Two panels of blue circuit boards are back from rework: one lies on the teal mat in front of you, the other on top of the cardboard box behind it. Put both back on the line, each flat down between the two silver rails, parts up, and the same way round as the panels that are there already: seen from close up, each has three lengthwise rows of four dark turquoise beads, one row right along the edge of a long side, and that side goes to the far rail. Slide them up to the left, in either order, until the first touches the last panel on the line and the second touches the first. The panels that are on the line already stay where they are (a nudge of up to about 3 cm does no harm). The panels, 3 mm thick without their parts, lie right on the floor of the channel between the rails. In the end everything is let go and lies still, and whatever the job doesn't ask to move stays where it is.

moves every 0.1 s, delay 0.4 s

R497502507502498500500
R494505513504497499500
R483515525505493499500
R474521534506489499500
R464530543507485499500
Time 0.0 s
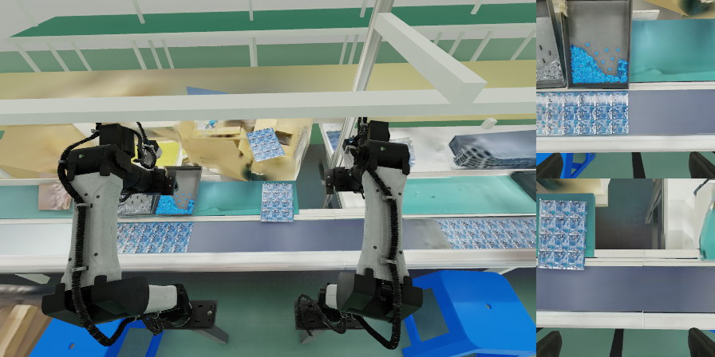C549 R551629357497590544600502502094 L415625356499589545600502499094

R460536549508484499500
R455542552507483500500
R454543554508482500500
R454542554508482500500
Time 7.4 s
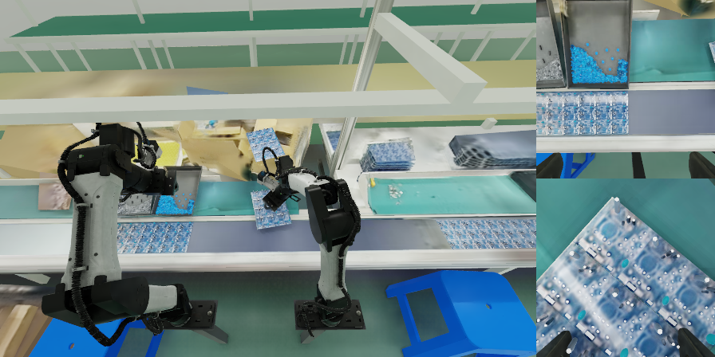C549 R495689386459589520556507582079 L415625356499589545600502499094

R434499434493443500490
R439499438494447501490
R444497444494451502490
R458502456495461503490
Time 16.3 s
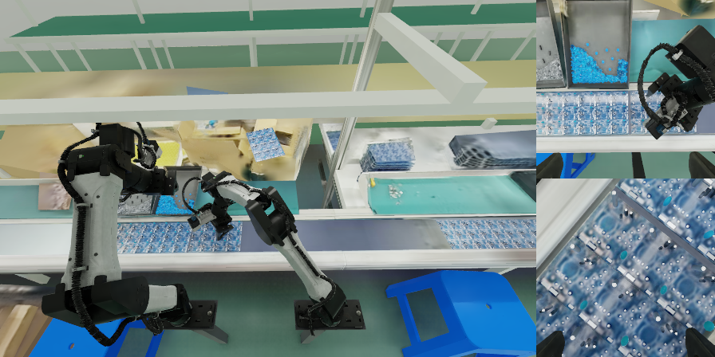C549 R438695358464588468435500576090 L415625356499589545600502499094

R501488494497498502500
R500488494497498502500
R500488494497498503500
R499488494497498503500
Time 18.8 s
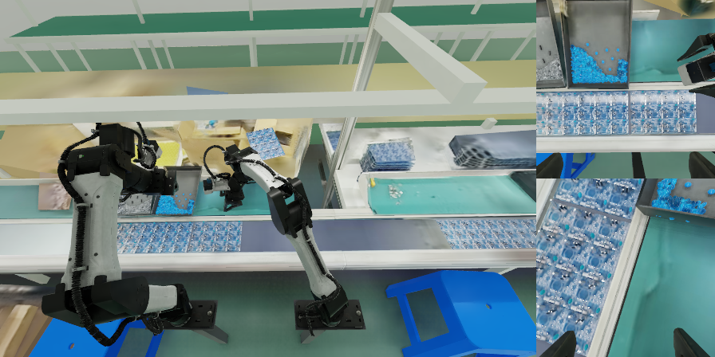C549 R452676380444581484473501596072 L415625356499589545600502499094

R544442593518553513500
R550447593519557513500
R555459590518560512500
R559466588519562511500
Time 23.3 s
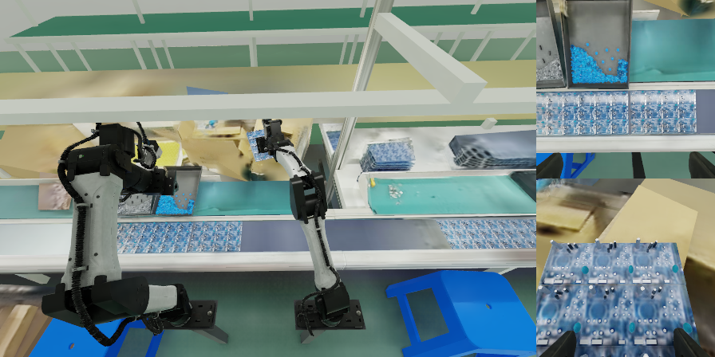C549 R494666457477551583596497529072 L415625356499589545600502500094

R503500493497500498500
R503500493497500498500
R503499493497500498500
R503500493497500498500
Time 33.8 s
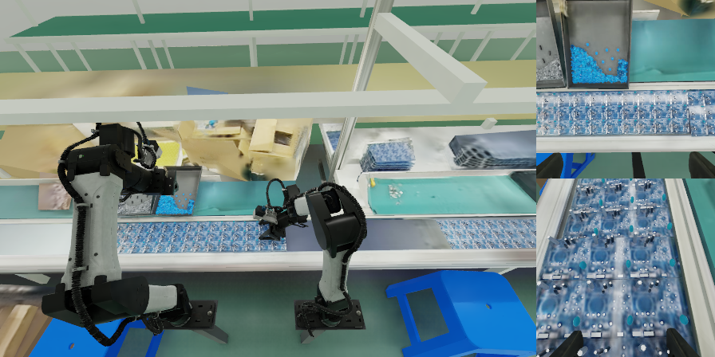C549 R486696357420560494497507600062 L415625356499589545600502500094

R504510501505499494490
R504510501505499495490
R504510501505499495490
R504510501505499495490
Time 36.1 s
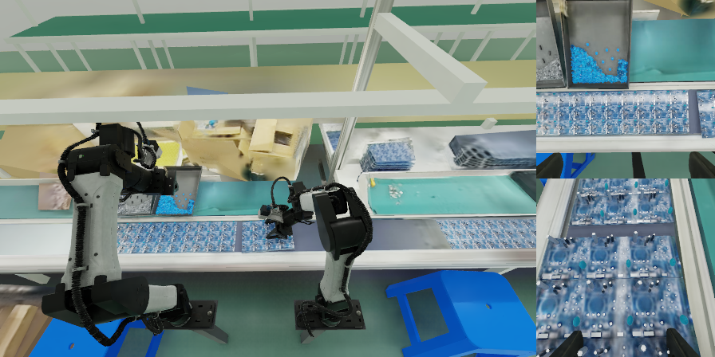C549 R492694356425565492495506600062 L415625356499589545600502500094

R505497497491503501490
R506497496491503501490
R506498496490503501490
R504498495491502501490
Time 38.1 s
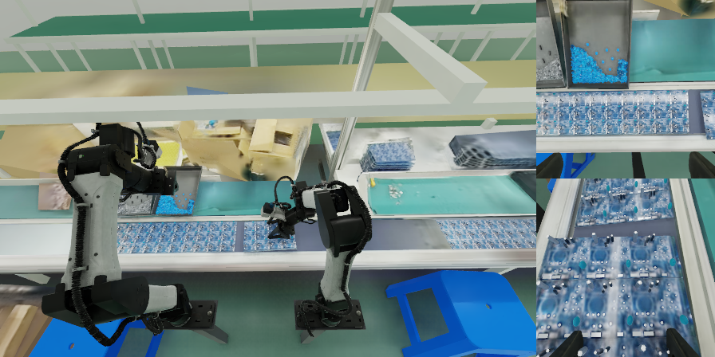C549 R494693356424564489497513599062 L415625356499589545600502500094

R500509507
R500507511501498498490
R501507515502498497490
R502507518503498497490
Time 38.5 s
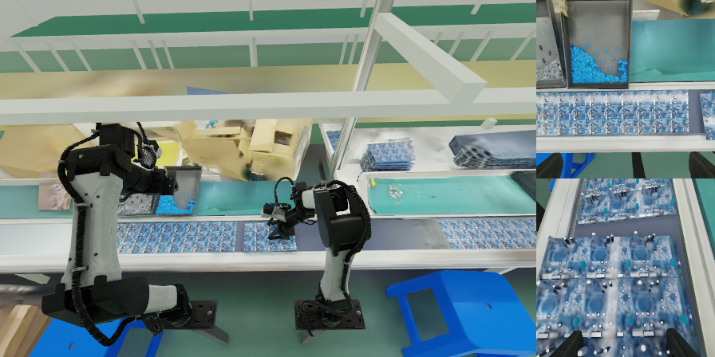C549 R494694355424564488497515599062 L415625356499589545600502500094

R503507516505498497490
R503508518508498496490
R503509518511498496490
R503509518513498496490
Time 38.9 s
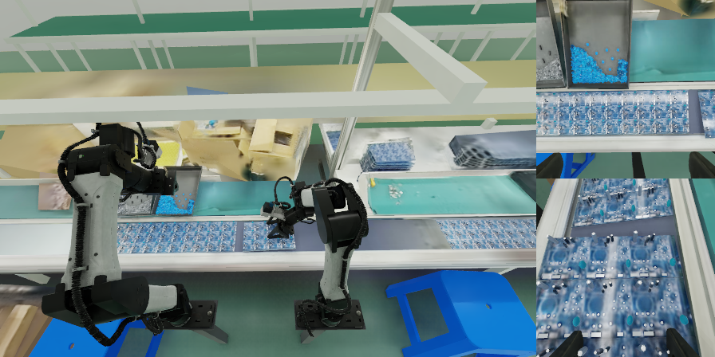C549 R494695357423562486496517598062 L415625356499589545600502500094

R503510517514498496490
R503511516514498496490
R503512516516498496490
R504512516517498496490
R504512516518498495490
R504512516518498495490
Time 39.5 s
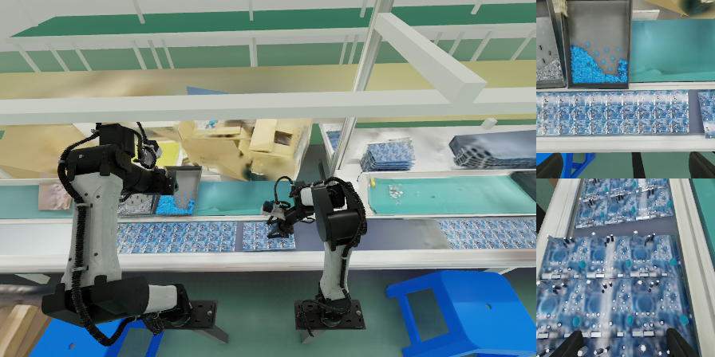C549 R493695357422561486496518598062 L415625356499589545600502500094

R504512513517499495490
R503511510516499494490
R500511509514500494490
R498510509511500493490
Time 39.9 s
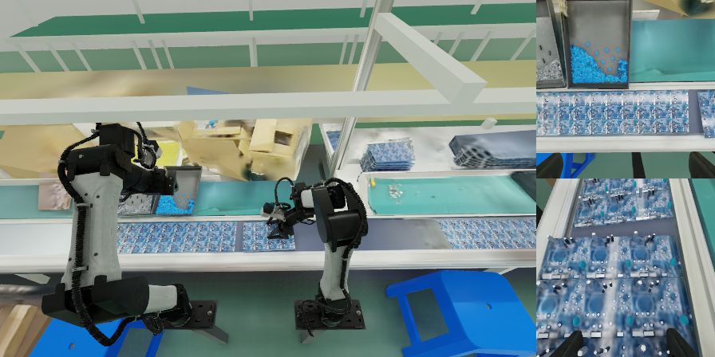C549 R493696357422561488496514599062 L415625356499589545600502500094

R494510510509501493490
R489510509508500493490
R485510508508500493490
R484510507508500493490
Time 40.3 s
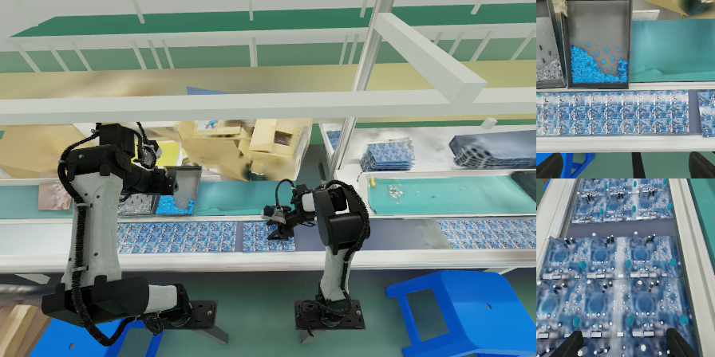C549 R493696357421561493497508600062 L415625356499589545600502500094

R488510507507500493490
R492510506506500492490
R496510506506500492490
R499510506506500492490
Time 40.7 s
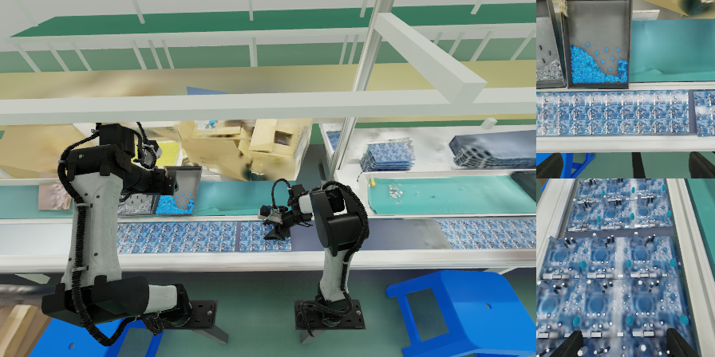C549 R489696357421561493497507600062 L415625356499589545600502500094

R501510506507500493490
R502510506507500493490
R502511506507500493490
R502511506507500493490
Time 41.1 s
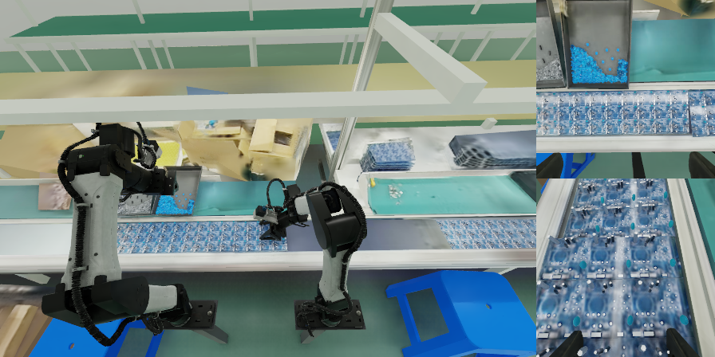C549 R486696357421561493497508600062 L415625356499589545600502500094

R502510505506500493490
R502510505506500493490
R503510505506500493490
R504510505506500493490
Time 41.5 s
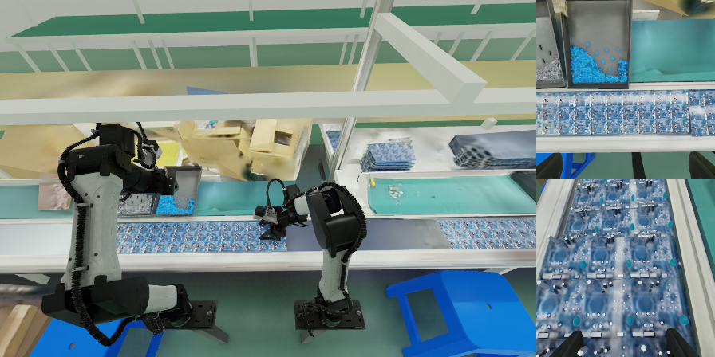C549 R486696357421561493497507600062 L415625356499589545600502500094

R504510505506500493490
R504510505505500493490
R504510505505500493490
R505508504505500493490
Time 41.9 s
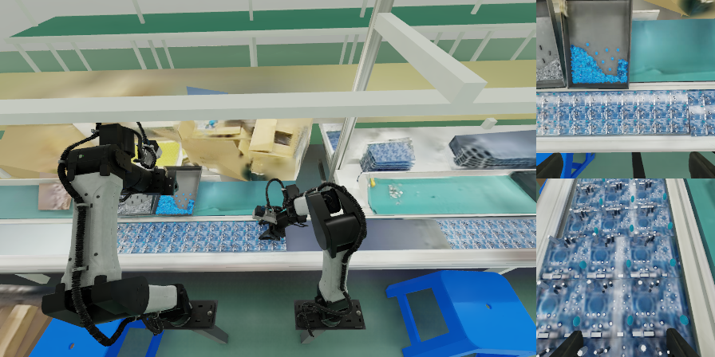C549 R485696357421561493497507600062 L415625356499589545600502500094

R505507503504500493490
R507504502504500493490
R508501501503500493490
R511497500502500493490
R513493499501499493490
R516491498499499494490
R518491497497499495490
R519490498496500496490
R520488499496500498490
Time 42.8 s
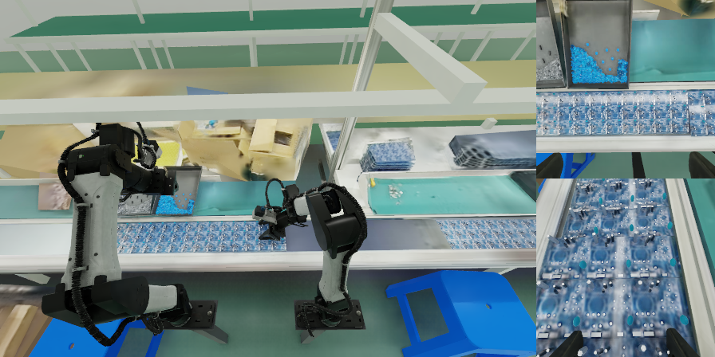C549 R486696356422562494497506600062 L415625356499589545600502500094

R519488500496500499490
R517488500495500500490
R513489501496500500490
R510491503
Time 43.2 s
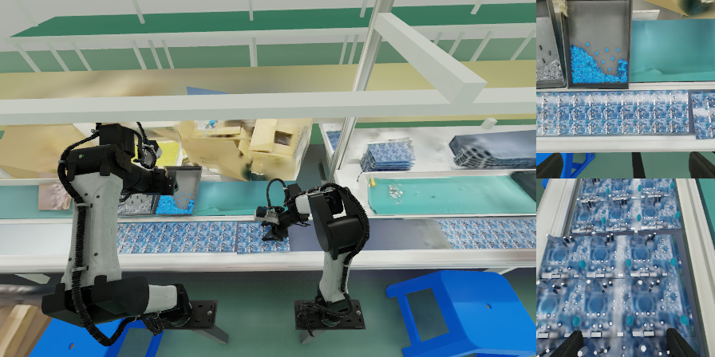C549 R489696355424565491496509600062 L415625356499589545600502500094

R507493503
R505494504
R504494504
R503494504498502502490
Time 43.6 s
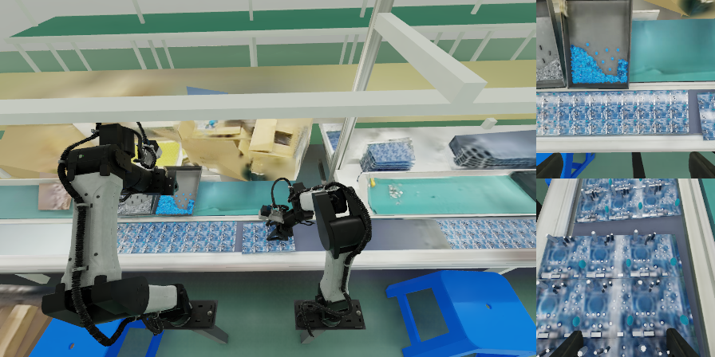C549 R493695355426566489496511599062 L415625356499589545600502500094

R503494504498502502490
R503494504498502502490
R502494504498501502490
R500495502
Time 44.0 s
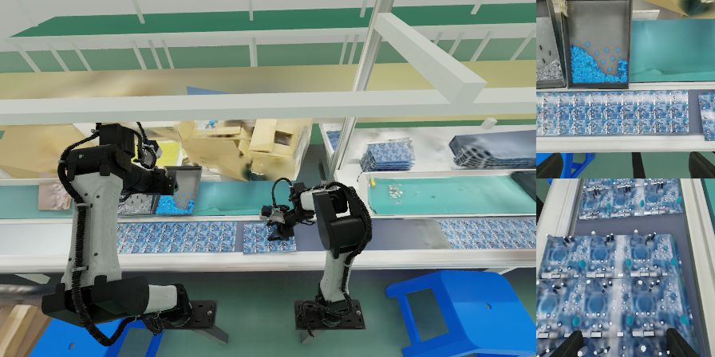C549 R494695354426566489495511599062 L415625356499589545600502500094

R499497500
R499499497
R498499498
R498499500
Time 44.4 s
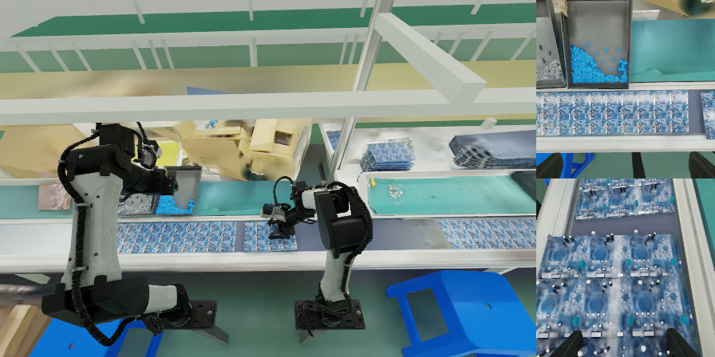C549 R495694356426566490497511599062 L415625356499589545600502500094

R498499501
R499499501
hold
hold
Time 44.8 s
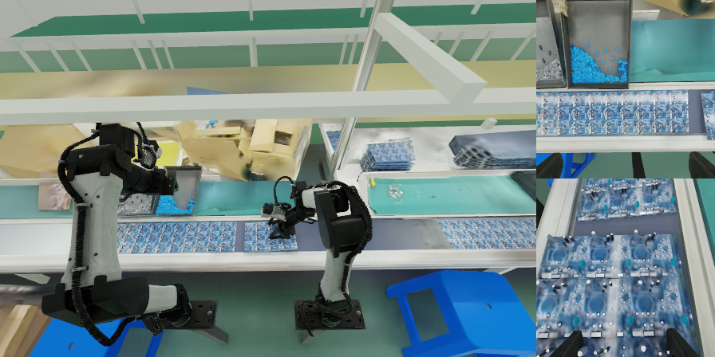C549 R495694356425566489496513599062 L415625356499589545600502500094

hold
hold
R500502502
R500504503502501500490
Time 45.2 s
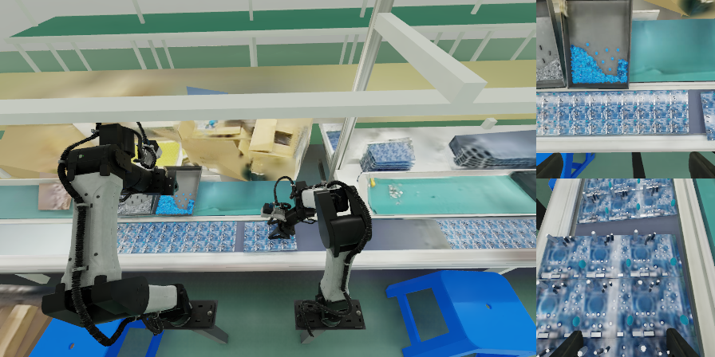C549 R494693356425565488496513599062 L415625356499589545600502500094

R500508502501502499490
R500511502501503499490
R501512501499503499490
R501512498498502499490
R502512500497502498490
R502512504497501498490
R502511508498501498490
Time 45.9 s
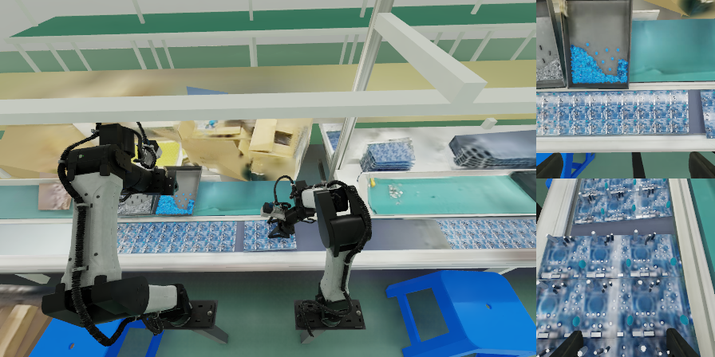C549 R494694357424565490497511599062 L415625356499589545600502500094

R502509513
R504507515504500496490
R504508516508500496490
R504509515510500496490
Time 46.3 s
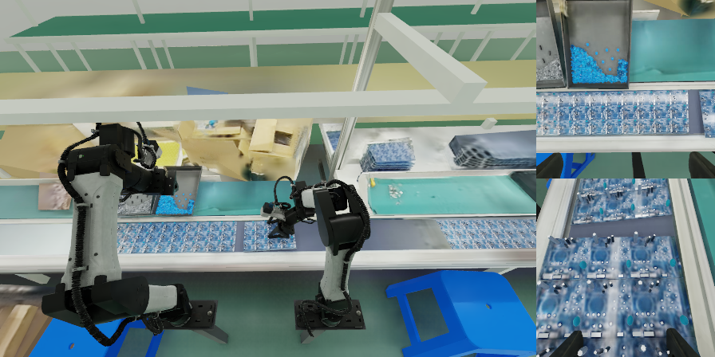C549 R494695357424563488497514599062 L415625356499589545600502500094

R504510515512500496490
R504511515513500496490
R504512514515500496490
R504512514516500496490
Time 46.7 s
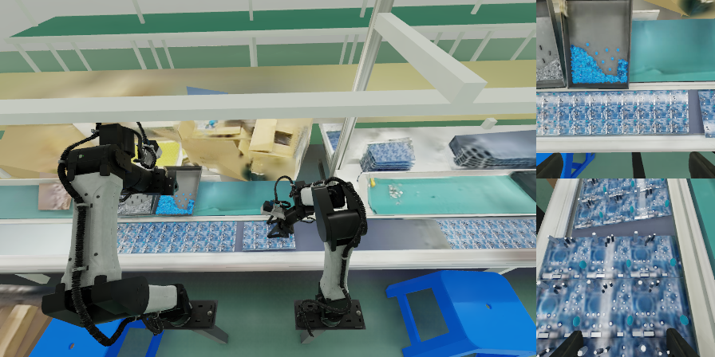C549 R494695357423562486497519598062 L415625356499589545600502500094

R505512514517500495490
R505512514517500494490
R505512514517500494490
R505512511517501494490
R504511508516501494490
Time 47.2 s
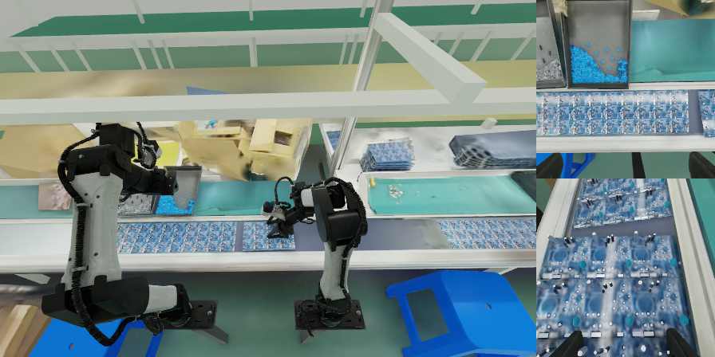C549 R493695357422561488497516599062 L415625356499589545600502500094

R501511507514502493490
R498510507510502492490
R494509508508503492490
R490509507508502492490
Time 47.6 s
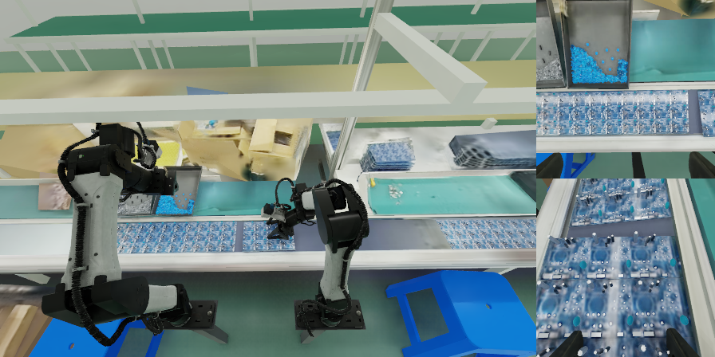C549 R493696357421561491497510599062 L415625356499589545600502500094

R486509506508502492490
R485510506508502493490
R488509505507502493490
R492510504506502493490
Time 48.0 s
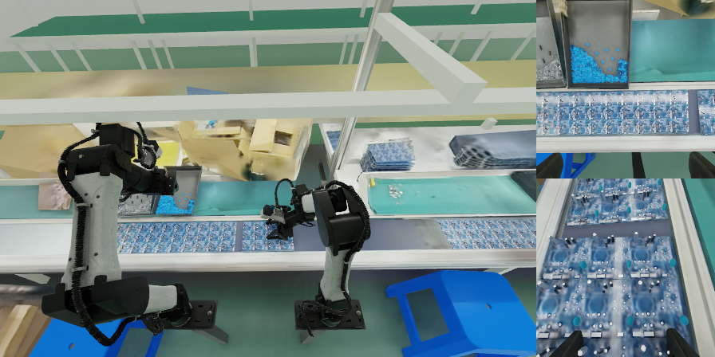C549 R492696357421561494498508600062 L415625356499589545600502500094

R496510504506502493490
R499510503506502493490
R500510503506502493490
R501510503506502493490
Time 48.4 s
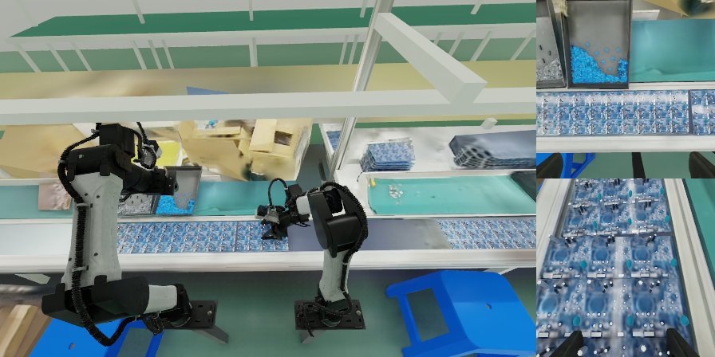C549 R487696357421561494498507600062 L415625356499589545600502500094

R501510503506501493490
R502510503506501493490
R502510503506501493490
R502509503506501493490
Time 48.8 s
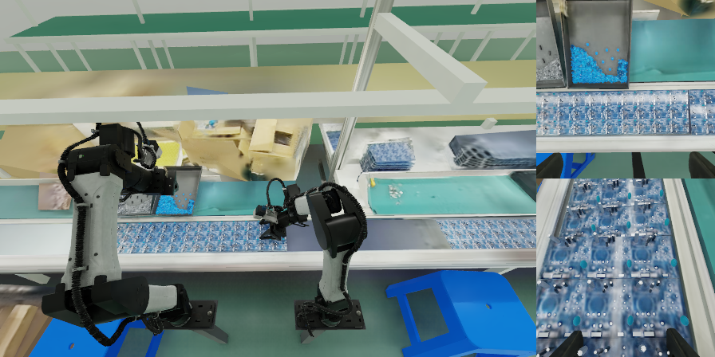C549 R486696357421562494498507600062 L415625356499589545600502500094

R503508503504501494490
R504508503503502494490
R504507503502502495490
R504507503502501496490
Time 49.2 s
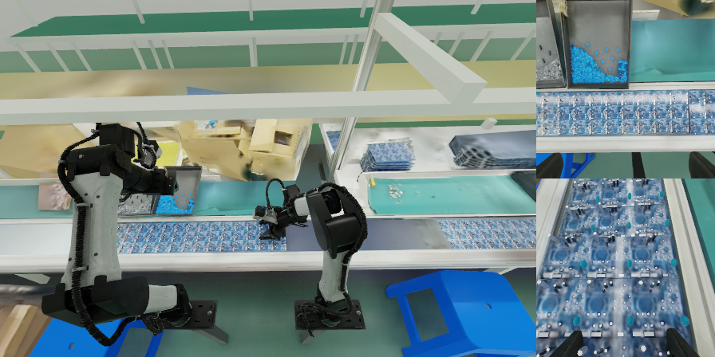C549 R486697357422562496498505600062 L415625356499589545600502500094

R505506503501501496490
R505506503501501496490
R504506503500501496490
R505506503500502496490
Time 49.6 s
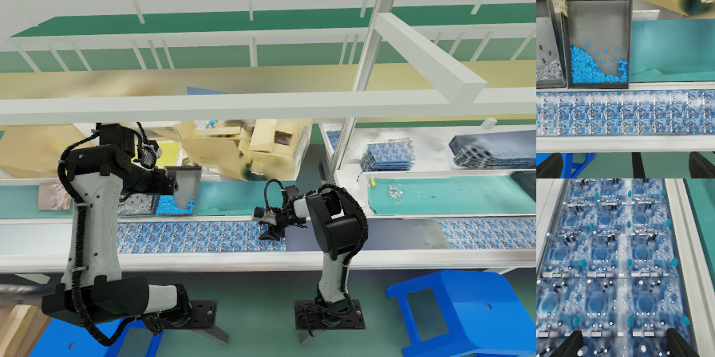C549 R485697357423563497498503600062 L415625356499589545600502500094

R505506503500502496490
R505506503500501496490
R505506503500501496490
R505506503500501496514
R505506503500502496511
R504505502500502497507
R504504499498501498500
R505501496496501498500
R506498494495501498500
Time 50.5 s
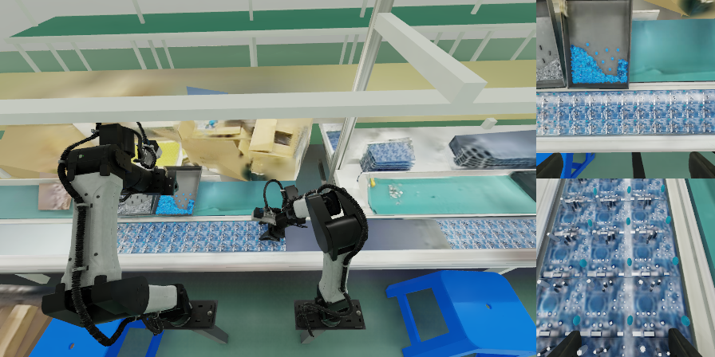C549 R486698358424565498498501600073 L415625356499589545600502500094

R508489493494501498500
R511480490493501498500
R515465488492501499500
R518451487492500501500
R520435493495500504500
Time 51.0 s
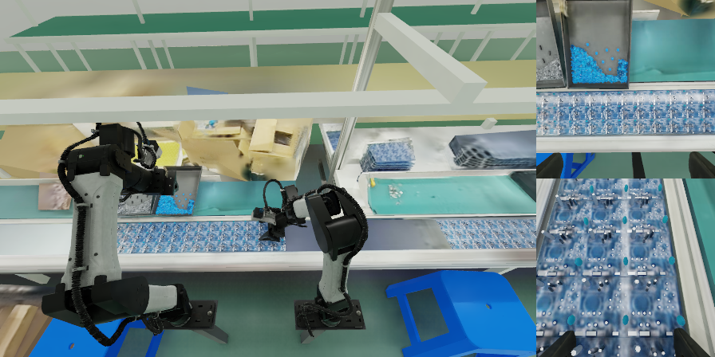C549 R486698358424565499498500600073 L415625356499589545600502500094

R522426494497499505500
R520430493498498506500
R518436492499497507500
R512449493500497507500
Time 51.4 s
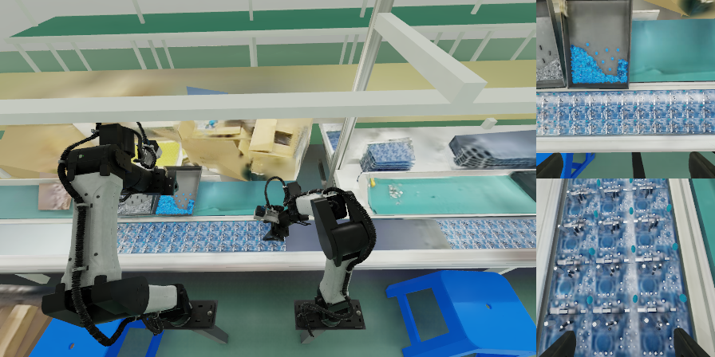C549 R491692356429570497501505600073 L415625356499589545600502500094

R507458495501497508500
R501467494501497508500
R498472494501498508500
R496475494501499508500
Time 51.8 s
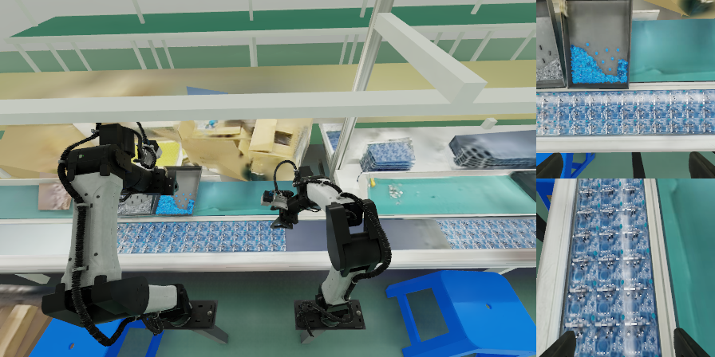C549 R499675360430571499501503600073 L415625356499589545600502500094

R496476496501499508500
R496476497502499509500
R496476497501499509500
R495477497501500508500
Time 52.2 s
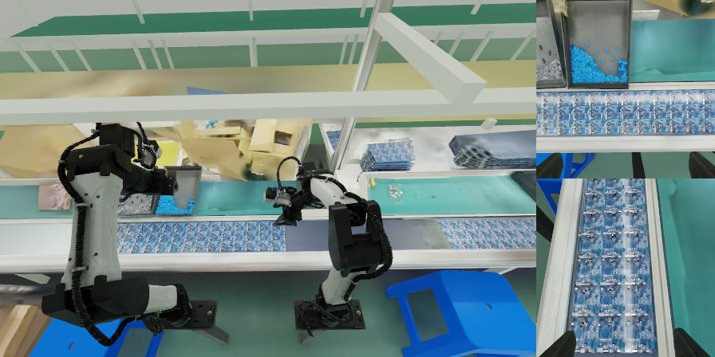C549 R500672359430572498500503600073 L415625356499589545600502500094

R494482498501500508500
R494489497500500506500
R496495499499500504500
R498499500
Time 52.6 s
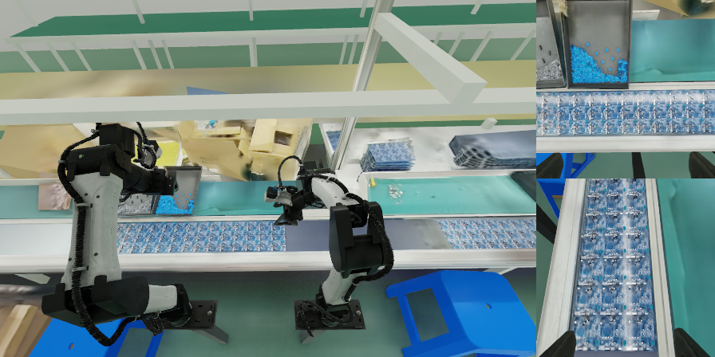C549 R500670359429571498499502600073 L415625356499589545600502500094

hold
hold
R501502501
R501502501
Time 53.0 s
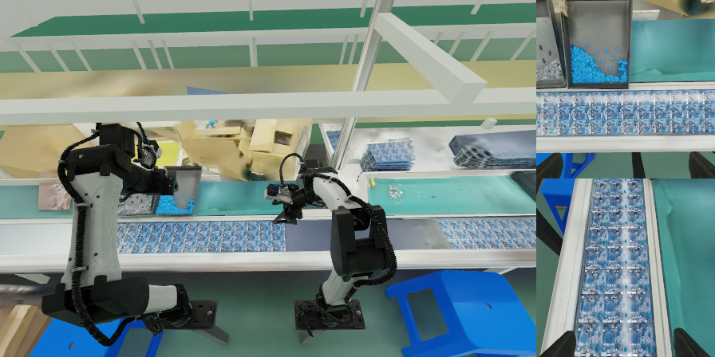C549 R499666358425567499499501600073 L415625356499589545600502500094

R501502501
R500502501
R500502501
R500502501
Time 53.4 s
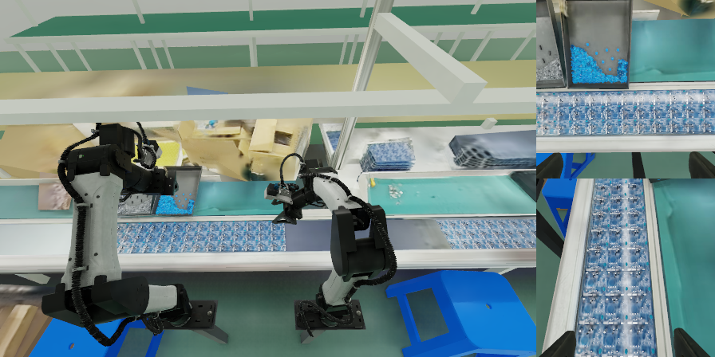C549 R499666358425566498499501600073 L415625356499589545600502500094

R500502501
R500502501
R500502501
R500502501
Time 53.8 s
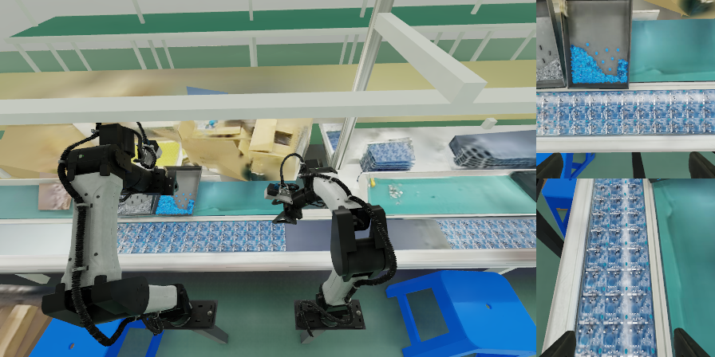C549 R499666358425566498499501600073 L415625356499589545600502500094

R500502501
R500502501
R500502501
R500502501
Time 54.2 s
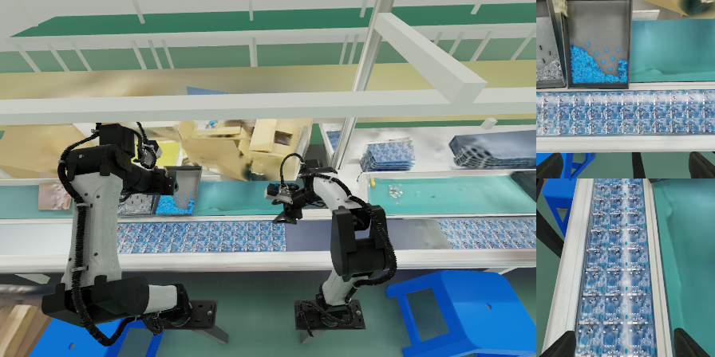C549 R499666358425566498499501600073 L415625356499589545600502500094

hold
hold
hold
hold
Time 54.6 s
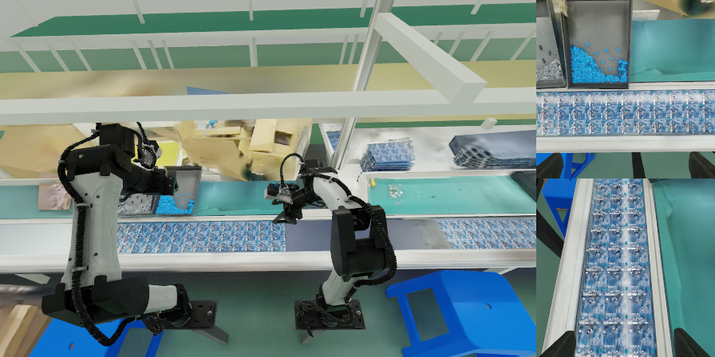C549 R499666358425566498499501600073 L415625356499589545600502500094

done
